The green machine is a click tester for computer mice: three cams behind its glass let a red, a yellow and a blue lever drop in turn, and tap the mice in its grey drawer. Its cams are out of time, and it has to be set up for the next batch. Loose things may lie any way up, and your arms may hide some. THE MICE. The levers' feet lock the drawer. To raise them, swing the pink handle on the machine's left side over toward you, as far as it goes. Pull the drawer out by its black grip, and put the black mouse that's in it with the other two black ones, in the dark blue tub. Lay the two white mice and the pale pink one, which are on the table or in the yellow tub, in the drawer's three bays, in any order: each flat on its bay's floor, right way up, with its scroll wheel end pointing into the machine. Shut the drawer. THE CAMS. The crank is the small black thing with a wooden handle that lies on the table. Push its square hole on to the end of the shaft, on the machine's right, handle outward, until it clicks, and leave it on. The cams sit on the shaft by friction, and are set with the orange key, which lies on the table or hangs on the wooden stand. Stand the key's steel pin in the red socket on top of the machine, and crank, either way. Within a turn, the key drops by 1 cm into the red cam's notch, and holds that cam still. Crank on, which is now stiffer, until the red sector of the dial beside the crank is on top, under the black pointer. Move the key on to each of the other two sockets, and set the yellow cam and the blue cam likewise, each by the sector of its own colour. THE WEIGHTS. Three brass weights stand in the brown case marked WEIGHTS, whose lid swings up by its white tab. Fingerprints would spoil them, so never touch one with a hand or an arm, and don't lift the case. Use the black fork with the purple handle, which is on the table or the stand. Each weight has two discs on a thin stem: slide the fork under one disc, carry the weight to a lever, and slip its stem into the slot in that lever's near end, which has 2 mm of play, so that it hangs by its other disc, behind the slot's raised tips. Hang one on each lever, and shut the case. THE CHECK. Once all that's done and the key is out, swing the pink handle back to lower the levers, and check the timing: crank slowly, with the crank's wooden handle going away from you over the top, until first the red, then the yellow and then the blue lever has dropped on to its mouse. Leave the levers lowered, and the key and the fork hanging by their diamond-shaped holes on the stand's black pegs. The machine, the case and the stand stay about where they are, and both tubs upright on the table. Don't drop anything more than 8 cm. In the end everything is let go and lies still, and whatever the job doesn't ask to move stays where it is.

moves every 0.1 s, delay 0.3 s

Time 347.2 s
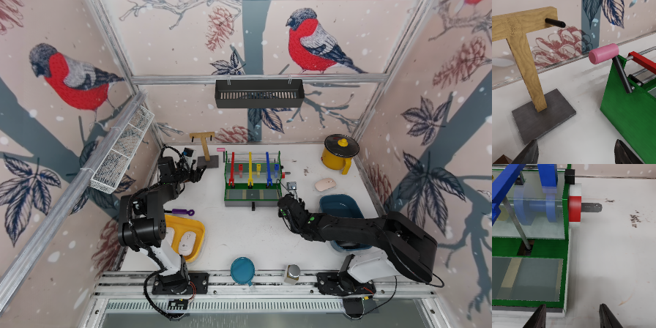C550 R540692361496552586600500505044 L447678402552533579583502444064

R453504476489505497500 L519493509495530500500
R458508483490505497500 L520495508494530500500
R463512489491504497500 L522496507493530499500
R482520502493503496500 L528505501492523498500
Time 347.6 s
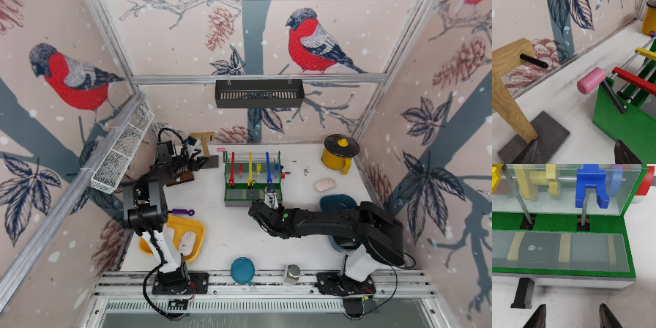C550 R517693352495563578600501505044 L451672412571536560563505422064

R495523511495502496500 L533514495492516497500
R503516511498502497500 L530516486491510496500
R502507509 L520509490495507496500
R499501504 L508504493497504496500
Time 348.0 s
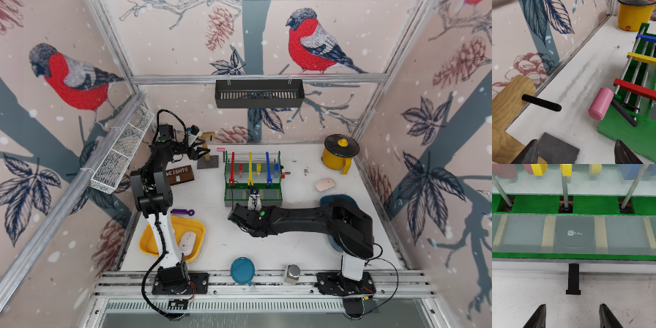C550 R509698352498568574600500504044 L455671418580539546548504413064

R498501502 L503504495497503497500
R498501501 L502504495497503497500
R499501501 L502504495497503497500
L502504496497503497500
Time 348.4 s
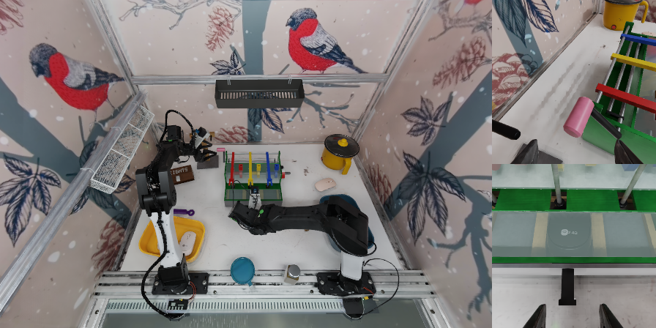C550 R510700354499568573600500501044 L460672416582539542545502410064

L502503496498502497500
L502502497498502497500
L502501497498502497500
L502501497498502497500
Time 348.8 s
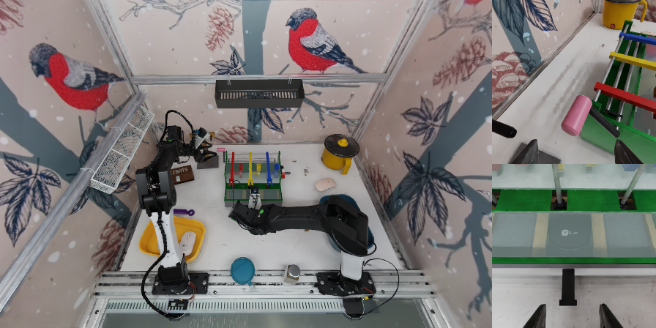C550 R510700354499568573600500501044 L461673416582540541544501410064

L502501497498502497500
L502501497498502497500
R499498501 L502501497498502497500
R499497501 L501501497498502497500
R499497501 L501501498499502497500
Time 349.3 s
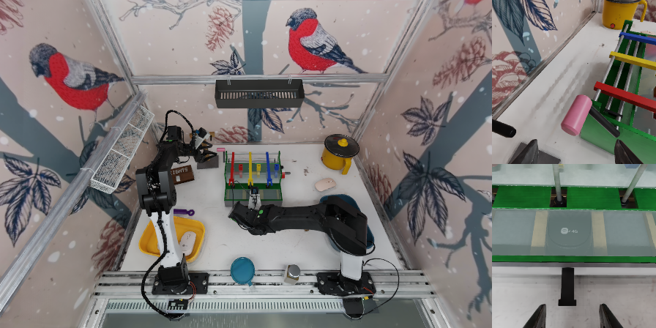C550 R510701354500568573600498502044 L461673416582540541544501410064

R499497501
R499497501
R499497501
R499498501
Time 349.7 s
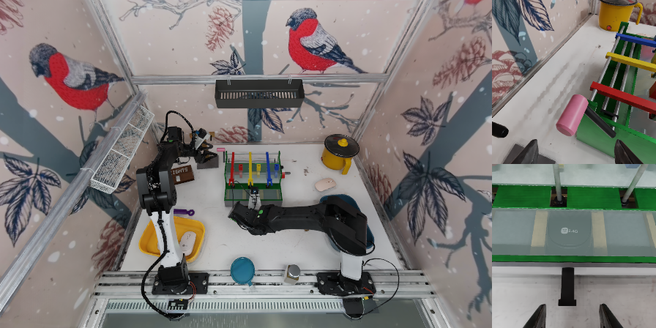C550 R510701354500568573600498502044 L461673415584538539543498410064

hold
hold
hold
hold
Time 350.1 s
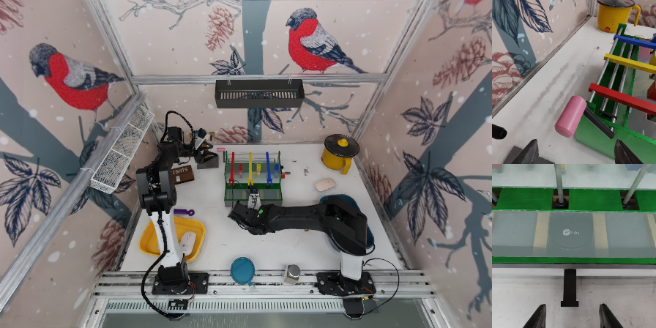C550 R509700354499568573600499502044 L461673415584538539542498409064

hold
R500504504 L510505502
R500508508 L520510504501501500500
R499512512 L528514504
R498513515501500501500 L534518503500502500500
R498513517 L526509495
R498513516501500503500 L514498488
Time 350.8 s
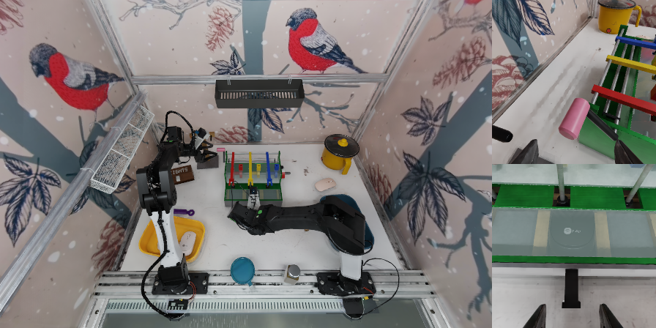C550 R509703355500568573600497503044 L465674416585536538541500409064

R498509511 L505493479499497502500
R499506506 L503485470498498501500
R500505502 L503485462496498500500
R502505500 L503492459495499499500
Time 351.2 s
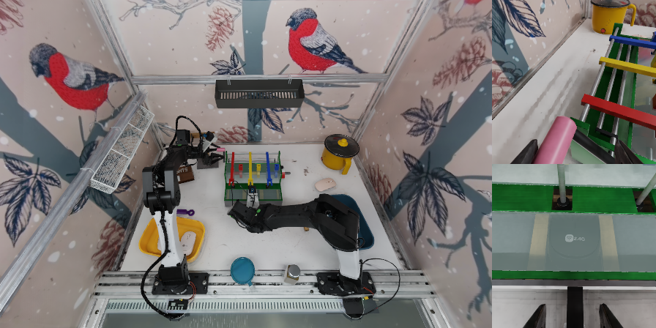C550 R508705360499567574600499502044 L469676414585535539540505408064

R503506500 L504501459494499499500
R503506500 L505508459493500499500
R503506500 L506514461493500499500
R504506500 L506516462493501499500
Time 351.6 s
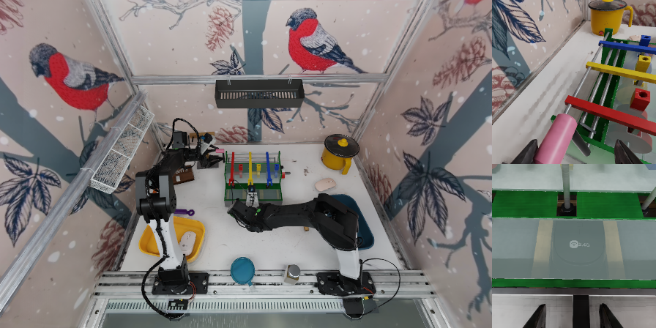C550 R507705360499566575600500502044 L469672405584535541541507409064

R504506500 L509516464493501499500
R504506500 L511513467493501499500
R504506500 L510507476495501499500
R504507500 L509499485497501499500
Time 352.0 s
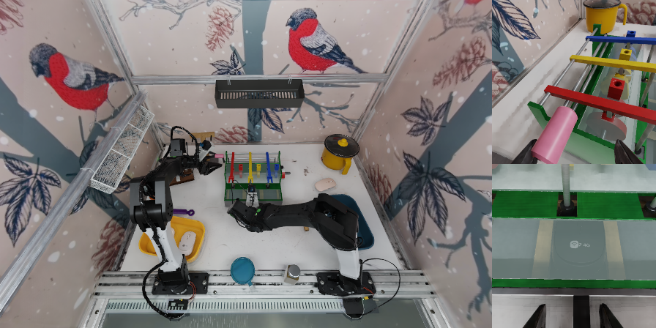C550 R507705360498566575600500502044 L469675398584536541542506409064

R504507499 L504492497
R502506498 L498489504
R501504498 L489484501
R501504498 L483481498
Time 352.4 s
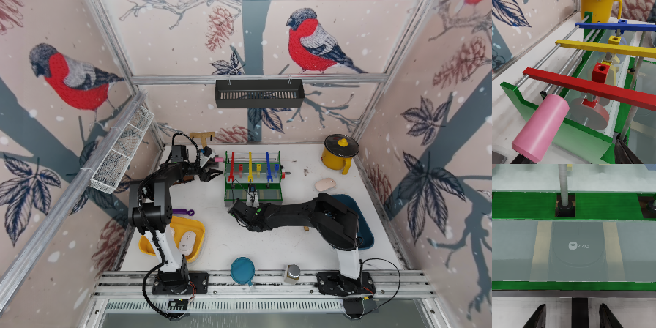C550 R508706360499566575600500502044 L469679394584538539542500409064

R501504498 L480481492
R501504498 L483487489
R501504498 L489488488
R501504498 L494487489
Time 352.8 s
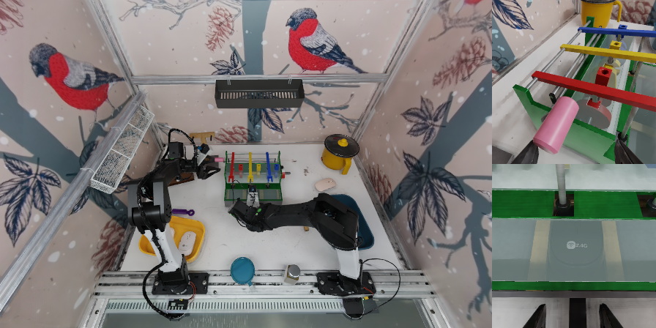C550 R508706360499566575600500502044 L465675395584537539542501409064

R501503498 L496486490
R501502499 L496486491
L495486492
L495484493
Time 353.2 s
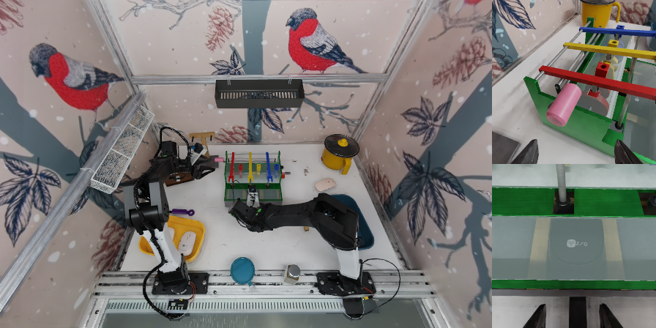C550 R508707360498567574600500502044 L461674393585537538541499409064

L495484493
L497487493
L500489493
L501490494
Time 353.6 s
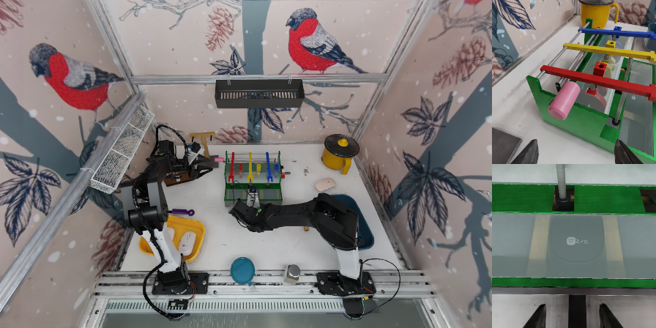C550 R508707360498567574600500502044 L459672392585537538541499409064

L502490495
L502490496
L501490496
L501490496
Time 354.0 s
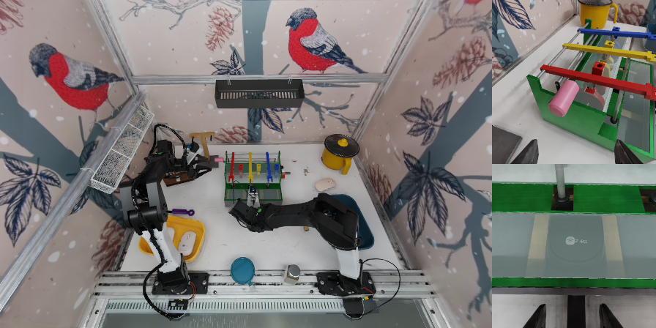C550 R508707360498568574600500502044 L458672392585537537541499409064

L502490496
L501490497
L501490497
L501490497
L501490497
L501490497
L501490497
L501491497
L501493498
L501496498
L501497499
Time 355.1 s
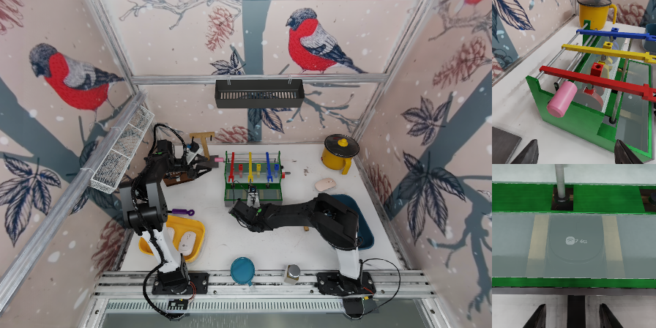C550 R508707360498568574600500502044 L458670391585537537540500409064

L501497499
L501497499
L501497499
L501497499
L501497499
L501498499
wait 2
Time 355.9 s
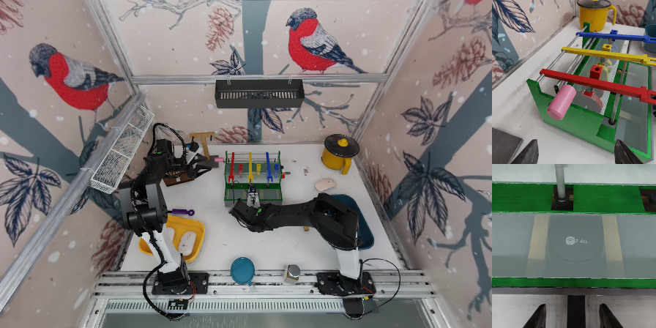C550 R508707360498568574600500502044 L459669391585537538540501408064

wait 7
R500500500500500500495
R500500500500500500495
R500500500501500500490
R500500500501500500490
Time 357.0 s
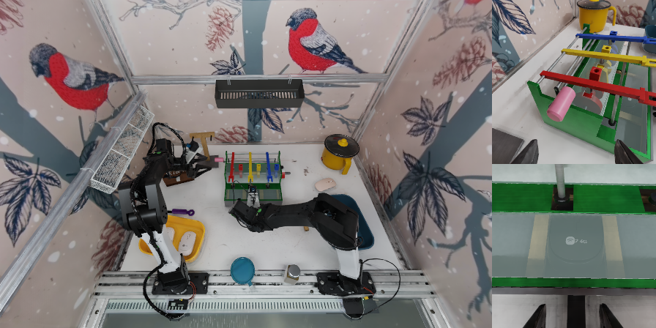C550 R508707360498568574600500502042 L459669391585537538540501408064

R500500500500500500490
R500499500500500500490
R500499500500500500490
R500499500500500500490
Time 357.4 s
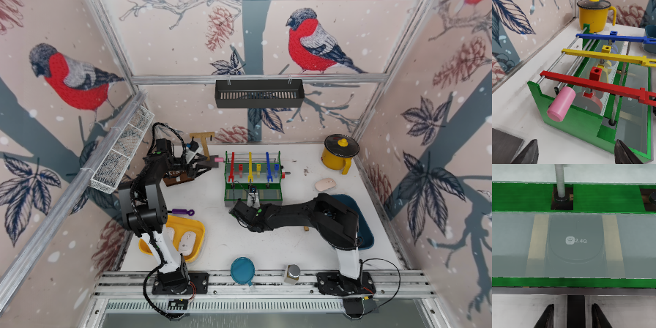C550 R508707360498567574600500503029 L459669391585537538540501409064

R500499500500500500490
R498498500500500500491
R498498500501500500492
R498498500501500500495
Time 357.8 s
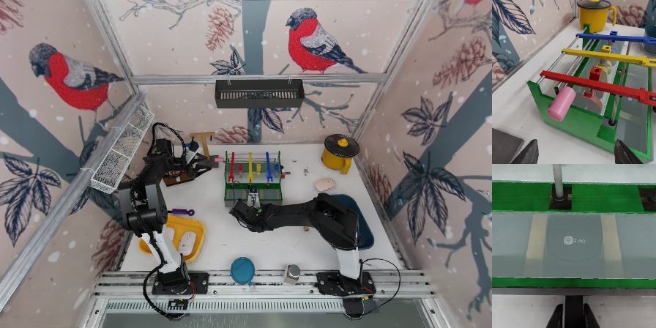C550 R509707360499568574600499502016 L459669391585537538540501409064

R498498500501500500495
R499498501501501500505
R499498501
R499499488498501500500
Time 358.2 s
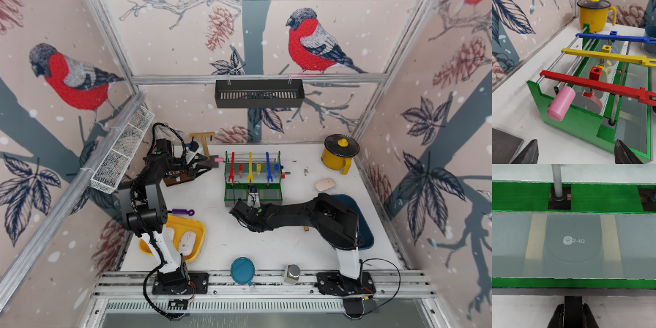C550 R509707360499568574600499502016 L459669391585537538540501409064

R499499476496501500500
R500499463493501500500
R500500453491500500500
R500500449490500501500
R501500449489500501500
R501499461491500501500
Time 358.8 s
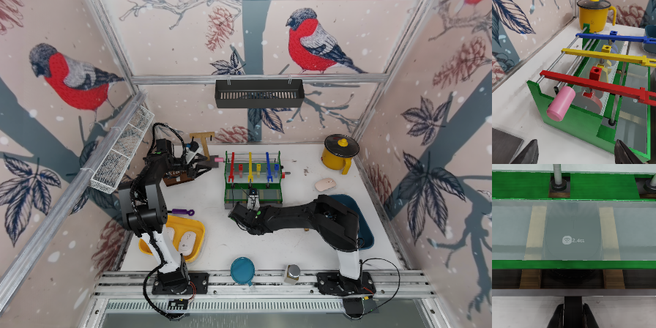C550 R509707352500570571600498501016 L459669391585537538540501409064

R501499464491500501500
R501499467491500502500
R501499467491500501500
R501499470492500501500
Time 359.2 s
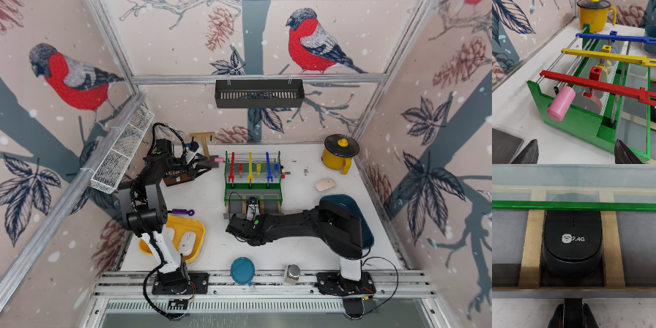C550 R509708342500574568600498501016 L459669391585537538540501409064

R501498474493500501500
R501498476493500501500
R501498478493500501500
R501498479493500501500
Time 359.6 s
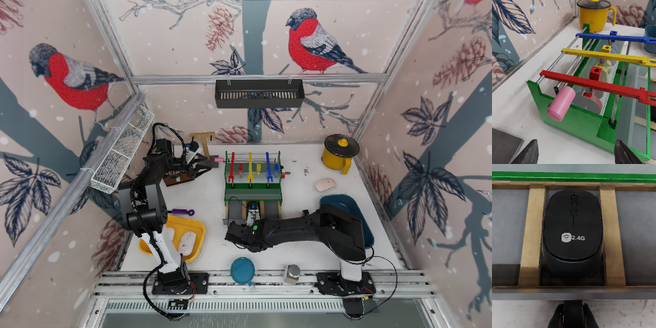C550 R509708337500576565600499501016 L459669391585537538540501409064

R500498479493500501500
R500498479493500501500
R500498481493500501500
R500497484494500501500
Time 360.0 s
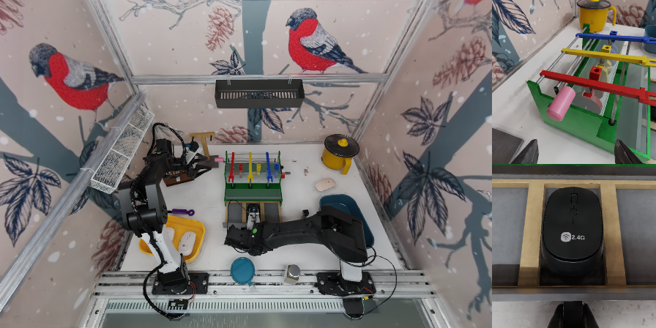C550 R509708333500577564600499501016 L459669391585537538540501409064

R500497487495500501500
R500497488495500500500
R500497489495500500500
R500497489495500500500
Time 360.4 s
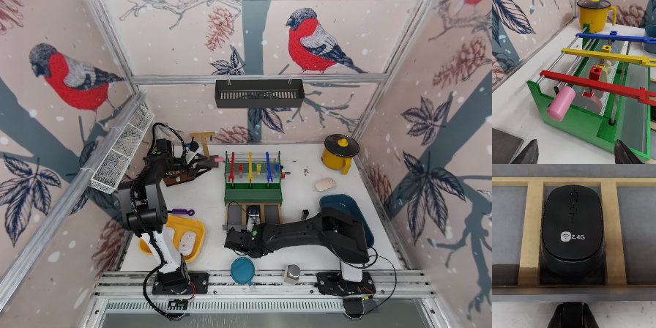C550 R509708331500578562600500501016 L459669391585537538540501409064

R500497489496500500500
R500497489496500500500
R500497490496500500500
R500497490496500500500
R500497490496500500500
R500497490496500500500
R500497490496500500500
R500497490496500500500
R500497492496499500500
R500497495
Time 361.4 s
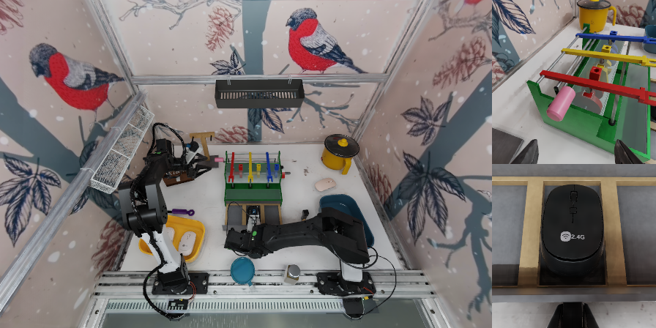C550 R509708330500579561600500501016 L459669391585537538540501409064

R500497497
R500496497
R500496497
R500496497
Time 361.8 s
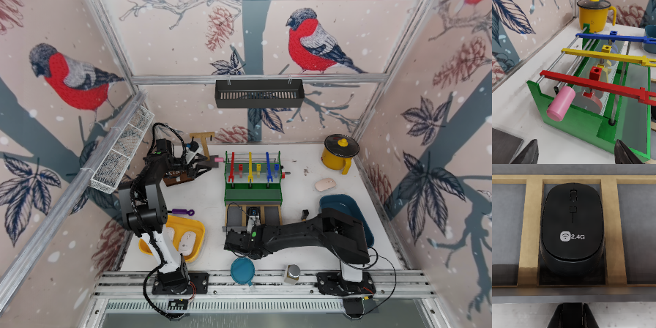C550 R509708329500579561600500500016 L459669391585537538540501409064

R500496497
R500496497
R500496497
R500496497
R500497497
R500497497
R500497497
R500496497500499500540 L495506484494494504505
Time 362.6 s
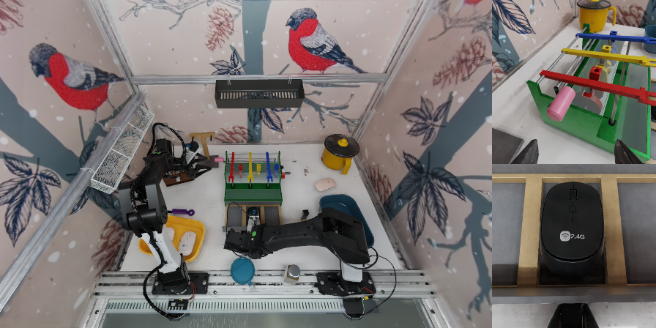C550 R509708329500580560600500500016 L459669391585537538540501409064

R500496497500499500540 L491511469489488508505
R499484496502500500540 L486515450483481513500
R500475497504502499525 L480511444482476518500
R501464508501503499517 L476514440479473520500
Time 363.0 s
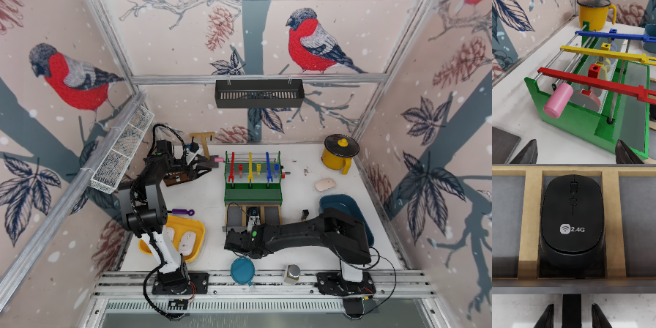C550 R509706326498582557600501503055 L459673386583540538543495410068

R503457521497503499505 L474521438476471520500
R505470542490503498500 L472528436472469520500
R508487557485502495500 L471531434471468520500
R509505560481500493500 L471530432470468521500
